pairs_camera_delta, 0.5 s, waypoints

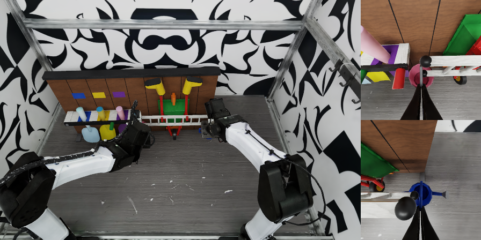R 126 42 896, -4 9 100, 100 -2 4, 5. L -164 46 886, -3 -34 94, 100 -1 2, 5. Camera 870, 2 -63 -78

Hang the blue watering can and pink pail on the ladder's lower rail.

R: position x=-18 y=-1 z=-2 rotation rx=+0.3 ry=+0.3 rz=+0.2 grip=-5 | L: position x=+15 y=+0 z=-1 rotation rx=+0.3 ry=-0.9 rz=-0.1 grip=-5
